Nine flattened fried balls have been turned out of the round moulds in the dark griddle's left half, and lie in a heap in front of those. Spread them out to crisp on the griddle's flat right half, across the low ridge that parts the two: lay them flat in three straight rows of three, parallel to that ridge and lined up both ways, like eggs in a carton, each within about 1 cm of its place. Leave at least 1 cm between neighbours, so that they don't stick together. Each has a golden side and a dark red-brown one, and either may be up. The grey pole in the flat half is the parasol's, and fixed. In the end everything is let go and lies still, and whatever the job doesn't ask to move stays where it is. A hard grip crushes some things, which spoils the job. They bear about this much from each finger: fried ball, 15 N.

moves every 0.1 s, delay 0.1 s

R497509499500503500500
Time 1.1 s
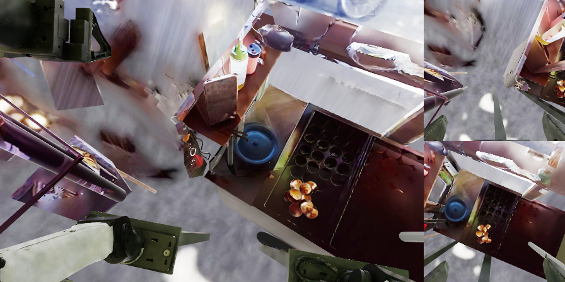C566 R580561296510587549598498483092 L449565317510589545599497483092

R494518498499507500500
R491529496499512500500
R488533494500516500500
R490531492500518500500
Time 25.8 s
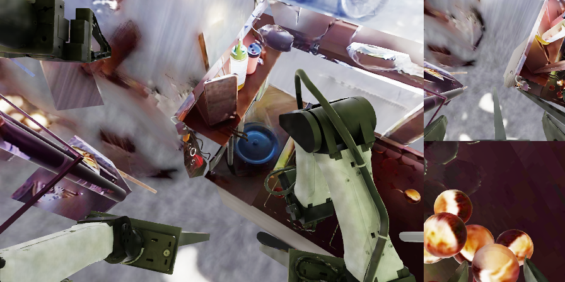C566 R563699277536592513542496409052 L449565317510589545599497483092

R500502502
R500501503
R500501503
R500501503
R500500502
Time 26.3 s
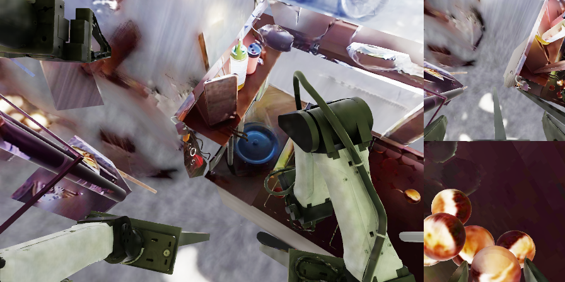C566 R563700277536592513542496409052 L449565317510589545599497483092

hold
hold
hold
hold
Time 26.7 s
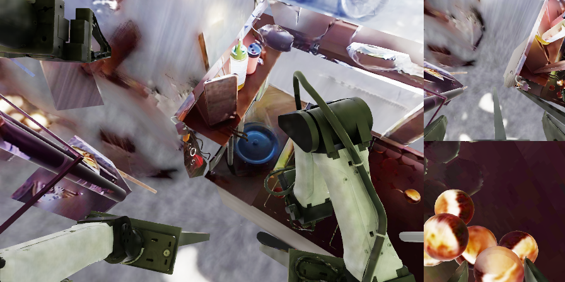C566 R563700278536592514542497409052 L449565317510589545599497483092

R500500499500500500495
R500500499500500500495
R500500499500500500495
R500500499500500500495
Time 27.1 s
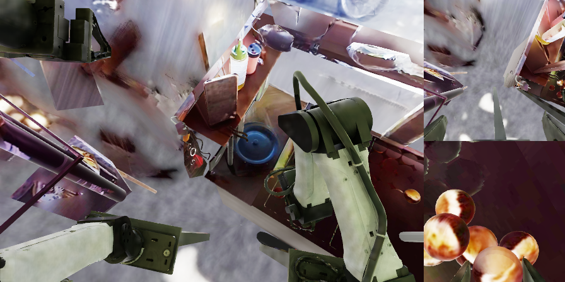C566 R562700278536592514542497409047 L449565317510589545599497483092

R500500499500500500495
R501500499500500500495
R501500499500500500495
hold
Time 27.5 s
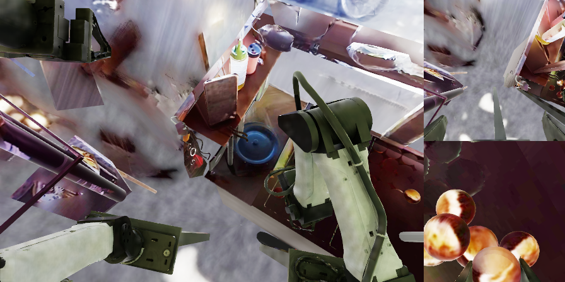C566 R562700278536592514542498409041 L449565317510589545599497483092

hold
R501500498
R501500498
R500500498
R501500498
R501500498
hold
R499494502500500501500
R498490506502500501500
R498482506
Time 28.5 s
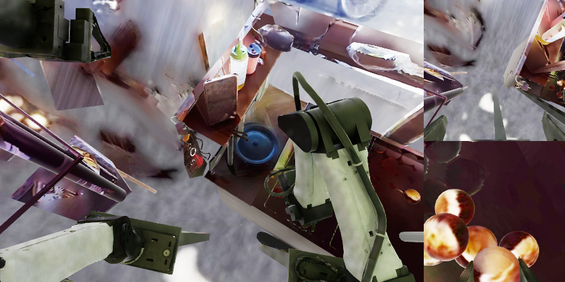C566 R563700277536592514543497410039 L449565317510589545599497483092

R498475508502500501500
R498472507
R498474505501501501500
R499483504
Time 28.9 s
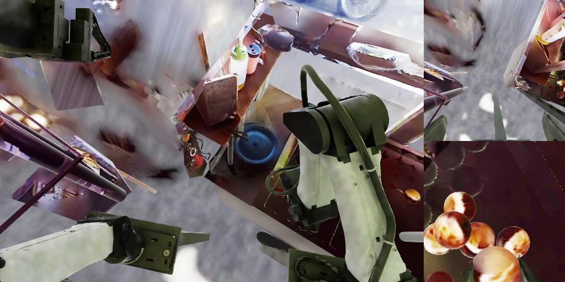C566 R563694277536592514543497410039 L449565317510589545599497483092

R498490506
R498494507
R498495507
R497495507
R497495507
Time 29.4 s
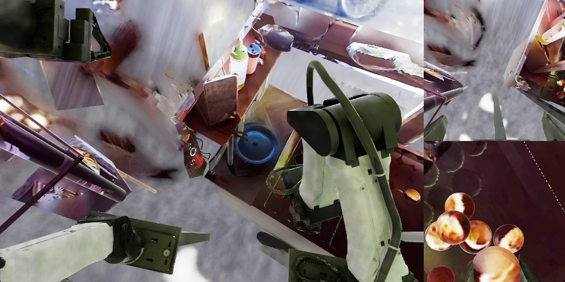C566 R563691276536592513543496410039 L449565317510589545599497483092

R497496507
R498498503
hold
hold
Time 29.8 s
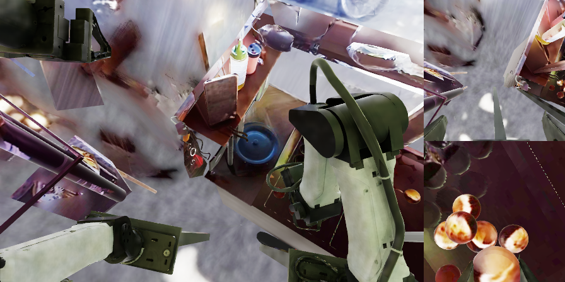C566 R563690278536592515543498410039 L449565317510589545599497483092

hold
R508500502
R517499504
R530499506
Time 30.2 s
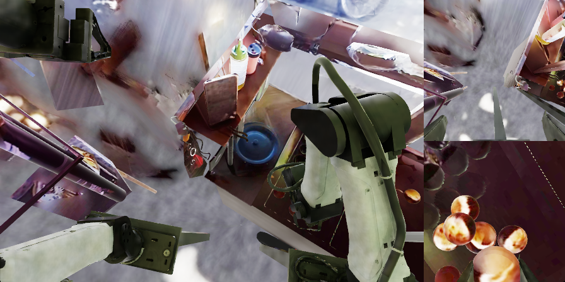C566 R564690278536592514540498408039 L449565317510589545599497483092

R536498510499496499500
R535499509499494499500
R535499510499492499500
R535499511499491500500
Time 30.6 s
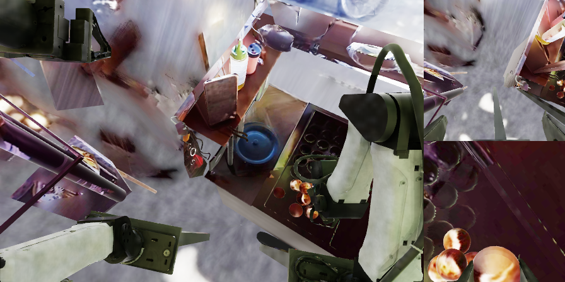C566 R577690279536592512535499406039 L449565317510589545599497483092

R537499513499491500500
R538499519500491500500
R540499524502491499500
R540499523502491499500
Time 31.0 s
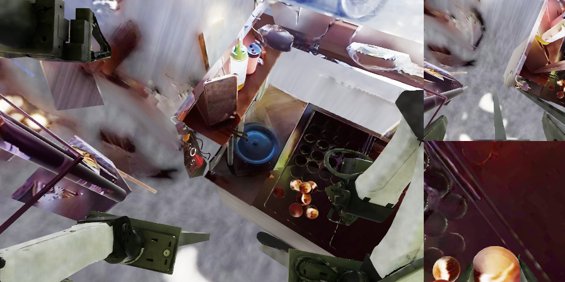C566 R589689280535593511535497407039 L449565317510589545599497483092

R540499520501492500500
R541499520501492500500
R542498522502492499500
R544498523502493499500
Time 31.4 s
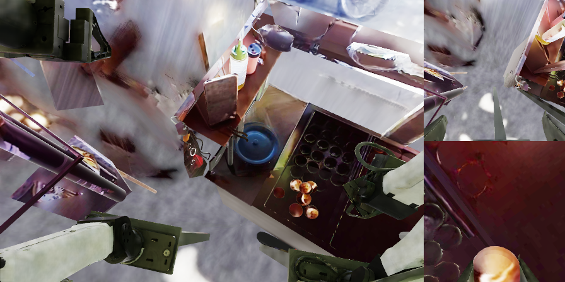C566 R602690282534594510537496407039 L449565317510589545599497483092

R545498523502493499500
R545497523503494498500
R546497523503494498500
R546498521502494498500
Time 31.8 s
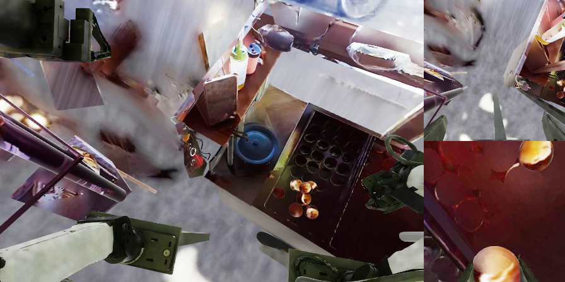C566 R615690286533594510538496407039 L449565317510589545599497483092

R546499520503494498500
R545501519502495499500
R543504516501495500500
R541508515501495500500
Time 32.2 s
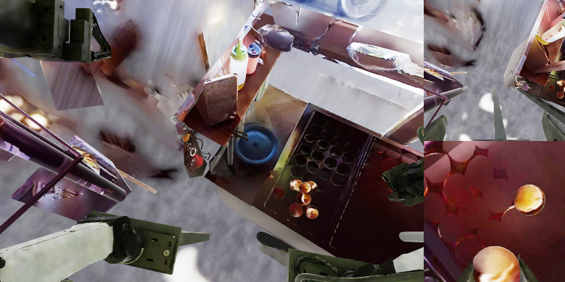C566 R630688291535593512539497408039 L449565317510589545599497483092

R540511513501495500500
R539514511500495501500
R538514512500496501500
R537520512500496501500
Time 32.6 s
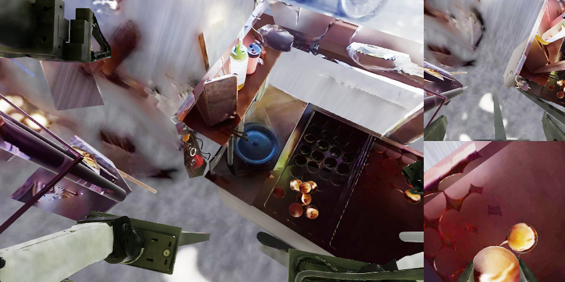C566 R644689294535593512539497408039 L449565317510589545599497483092

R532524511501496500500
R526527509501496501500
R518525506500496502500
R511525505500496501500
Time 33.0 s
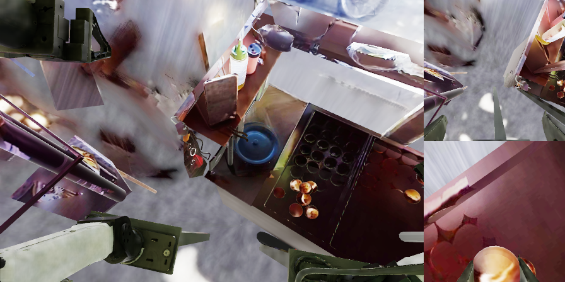C566 R655693297535593512539497408039 L449565317510589545599497483092

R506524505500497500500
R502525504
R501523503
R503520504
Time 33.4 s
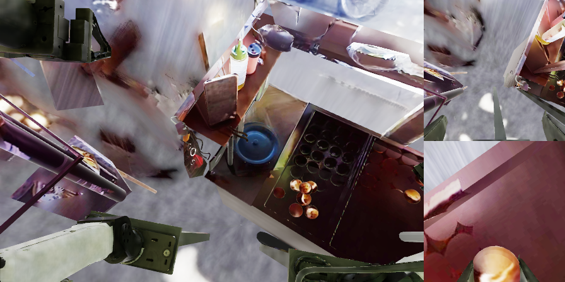C566 R656698297534593512540497408039 L449565317510589545599497483092

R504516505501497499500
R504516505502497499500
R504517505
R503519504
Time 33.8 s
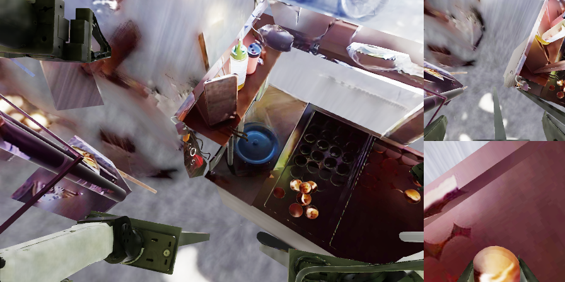C566 R657701297534593512541497409039 L449565317510589545599497483092

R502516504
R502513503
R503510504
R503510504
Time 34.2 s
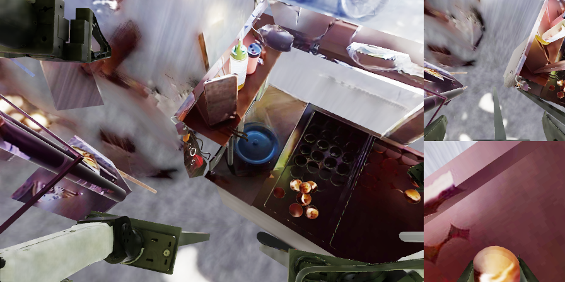C566 R656703297534593512541497409039 L449565317510589545599497483092

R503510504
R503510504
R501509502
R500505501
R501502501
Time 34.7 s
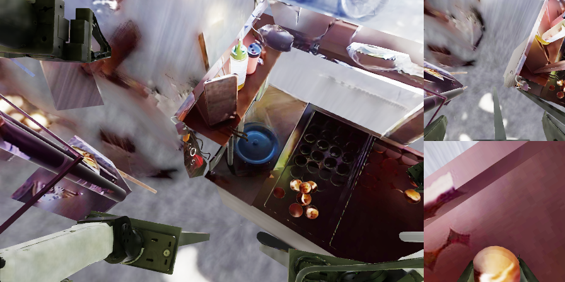C566 R657705298534593513542498409039 L449565317510589545599497483092

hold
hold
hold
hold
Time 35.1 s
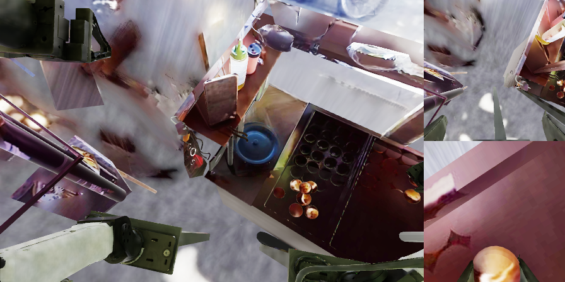C566 R657705298534593514543498410039 L449565317510589545599497483092

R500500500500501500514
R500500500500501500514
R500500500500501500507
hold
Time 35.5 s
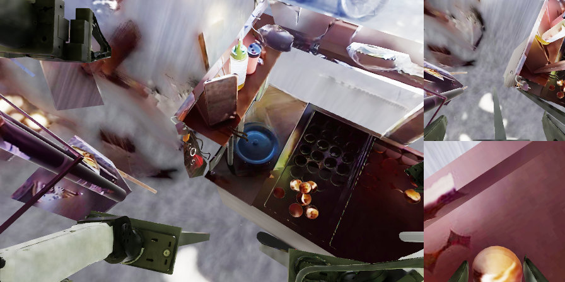C566 R657705298534593514543498410052 L449565317510589545599497483092

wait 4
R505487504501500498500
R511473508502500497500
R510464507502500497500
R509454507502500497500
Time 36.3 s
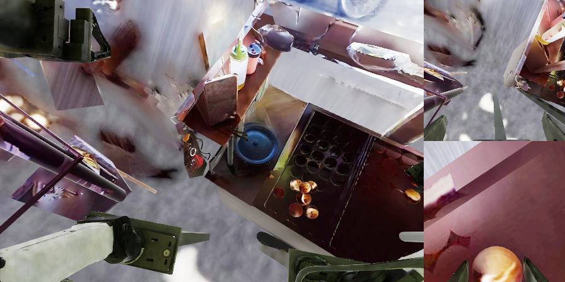C566 R657705298534593514542498409052 L449565317510589545599497483092

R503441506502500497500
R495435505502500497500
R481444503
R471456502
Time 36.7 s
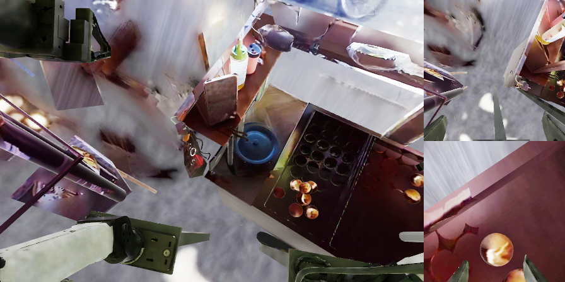C566 R657691298535592515541499409052 L449565317510589545599497483092

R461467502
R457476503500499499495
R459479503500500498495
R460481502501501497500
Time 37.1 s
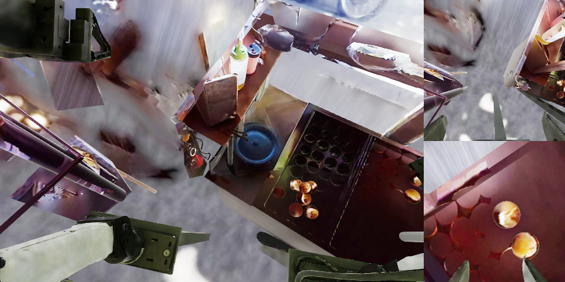C566 R644684297533593516543500410049 L449565317510589545599497483092

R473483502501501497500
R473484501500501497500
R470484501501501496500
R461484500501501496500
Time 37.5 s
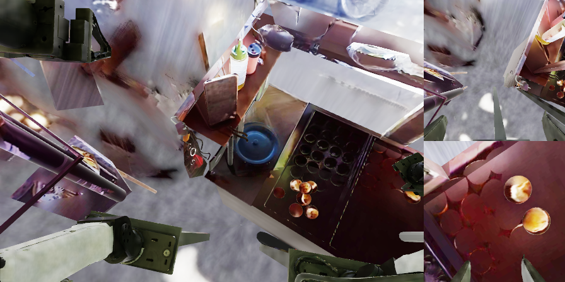C566 R633683297533593516542500409048 L449565317510589545599497483092

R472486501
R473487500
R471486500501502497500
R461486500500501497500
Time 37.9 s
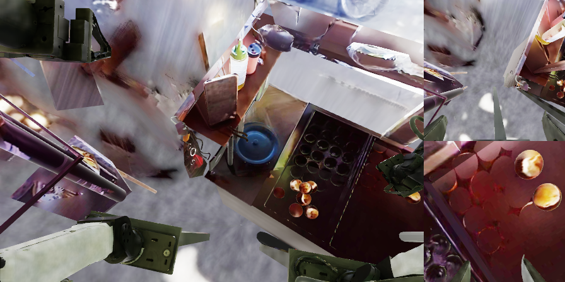C566 R622683296533593516543500410048 L449565317510589545599497483092

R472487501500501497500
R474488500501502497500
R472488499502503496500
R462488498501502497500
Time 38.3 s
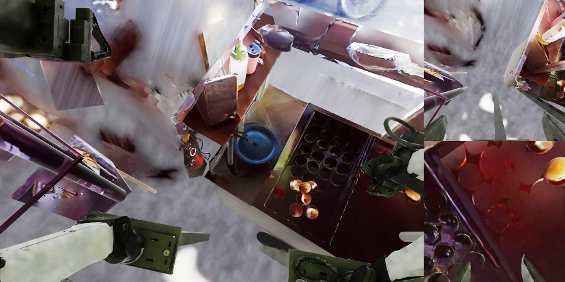C566 R610683296533593516543500410048 L449565317510589545599497483092

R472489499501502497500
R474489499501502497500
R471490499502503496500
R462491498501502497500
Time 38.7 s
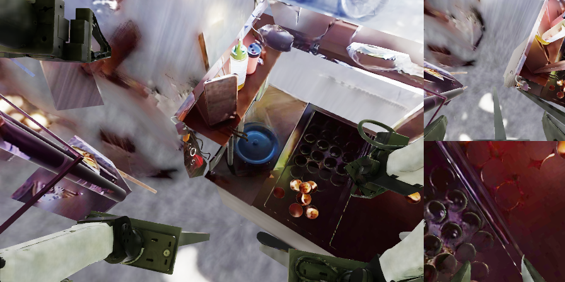C566 R599683296532593516544500410048 L449565317510589545599497483092

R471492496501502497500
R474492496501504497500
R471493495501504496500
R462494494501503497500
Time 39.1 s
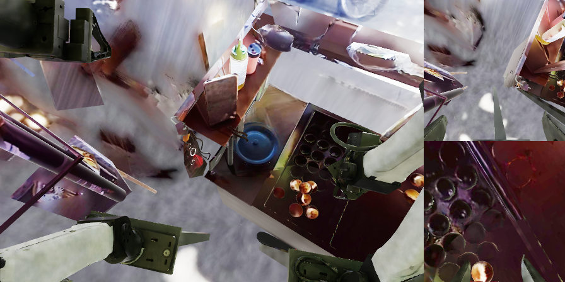C566 R587683296532593516544500410048 L449565317510589545599497483092

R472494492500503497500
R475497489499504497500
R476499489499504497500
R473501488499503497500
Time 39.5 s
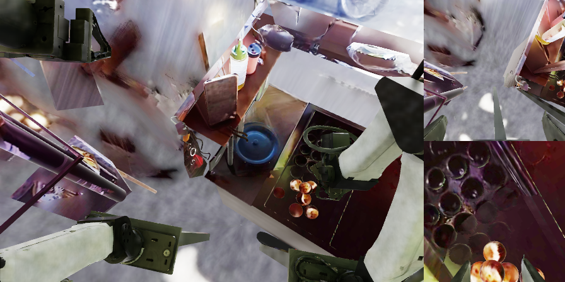C566 R576683296532593517544501410048 L449565317510589545599497483092

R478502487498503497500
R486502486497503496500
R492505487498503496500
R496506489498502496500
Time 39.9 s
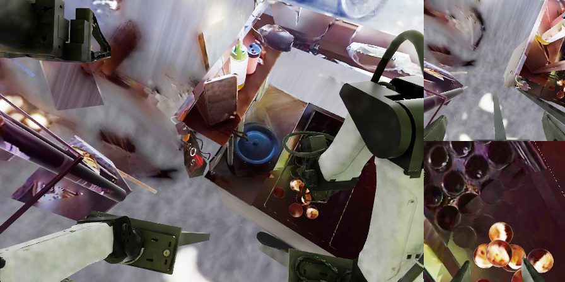C566 R568685294532593516543500410048 L449565317510589545599497483092

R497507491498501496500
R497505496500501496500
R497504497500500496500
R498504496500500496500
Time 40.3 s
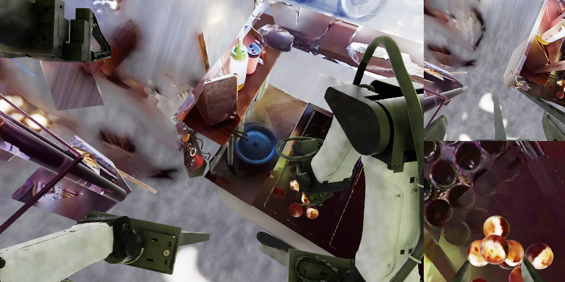C566 R566688292533594513542498409048 L449565317510589545599497483092

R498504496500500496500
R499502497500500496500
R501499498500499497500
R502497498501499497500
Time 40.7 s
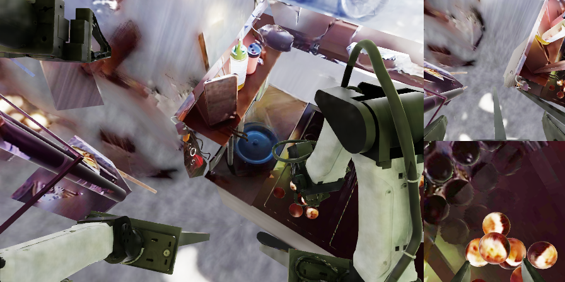C566 R564690291533594512541498409048 L449565317510589545599497483092

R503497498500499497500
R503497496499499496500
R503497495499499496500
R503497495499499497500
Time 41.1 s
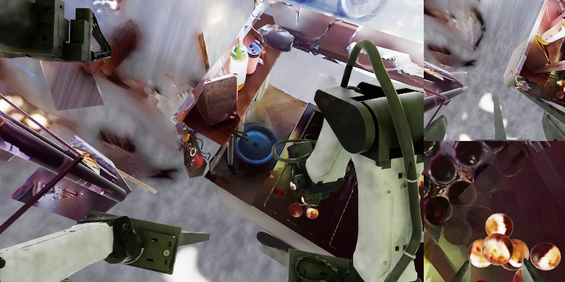C566 R564690292533593514541499409048 L449565317510589545599497483092

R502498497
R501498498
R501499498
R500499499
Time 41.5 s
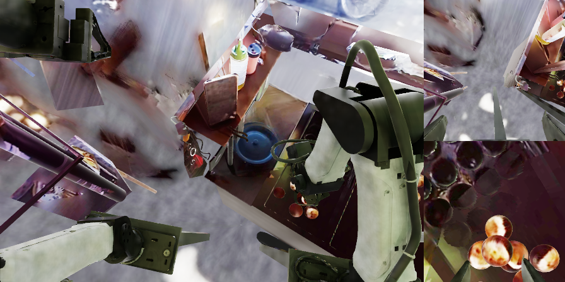C566 R565690292535593514542498409048 L449565317510589545599497483092

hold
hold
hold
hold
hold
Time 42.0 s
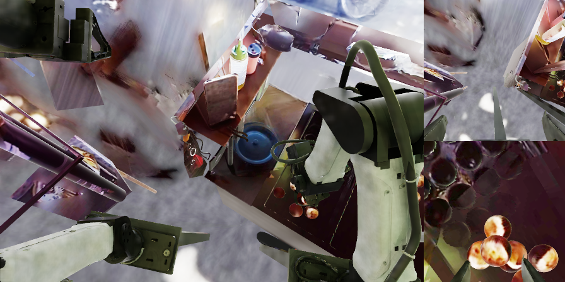C566 R565689292535592514542498409048 L449565317510589545599497483092

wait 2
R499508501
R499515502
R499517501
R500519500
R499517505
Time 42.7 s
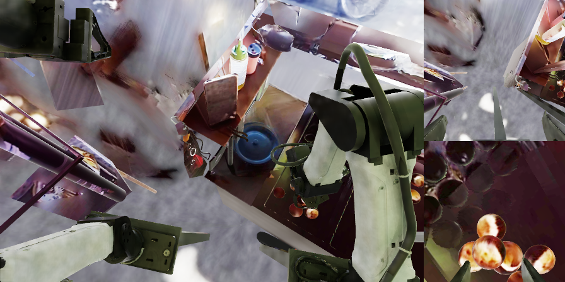C566 R565692290536593512542496409048 L449565317510589545599497483092

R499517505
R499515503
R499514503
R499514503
